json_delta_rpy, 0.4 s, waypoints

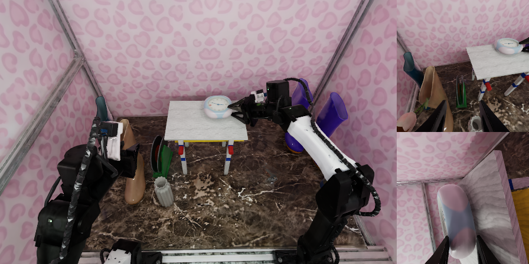R 455 -72 324, 48 77 -42, -23 -36 -91, 34. L 229 255 416, 92 -19 -34, -21 -98 0, 44. Camera -119 55 892, 64 1 -77, -1 -100 -2

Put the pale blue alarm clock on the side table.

{"right": {"position": {"x": -4.9, "y": -1.1, "z": 1.0}, "rotation": {"roll": 0.0, "pitch": -0.2, "yaw": 0.4}, "grip": 0.00}, "left": {"position": {"x": 0.1, "y": 0.1, "z": 0.0}}}
